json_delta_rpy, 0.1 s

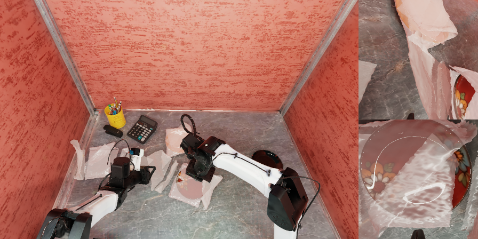R 271 -20 104, 1 9 -100, -42 -90 -9, 0. L 324 173 81, 63 -58 -52, -28 -79 54, 15. Camera -64 66 870, 65 -1 -76, 0 -100 2

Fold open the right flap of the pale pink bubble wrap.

{"right": {"position": {"x": -7.7, "y": -13.5, "z": 0.6}, "rotation": {"roll": 1.0, "pitch": -0.5, "yaw": 0.1}}, "left": {"grip": 0.00}}
